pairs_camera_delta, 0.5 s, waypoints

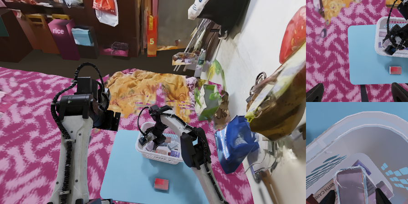R -10 241 924, -34 80 50, -64 -58 50, 55. L -187 80 641, 3 29 96, 99 11 -7, 94. Camera 934, 3 -68 -73

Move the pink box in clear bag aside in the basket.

R: position x=+3 y=+9 z=+4 rotation rx=-1.8 ry=+0.5 rz=-1.2 grip=+1 | L: position x=+0 y=+0 z=+0 grip=+1
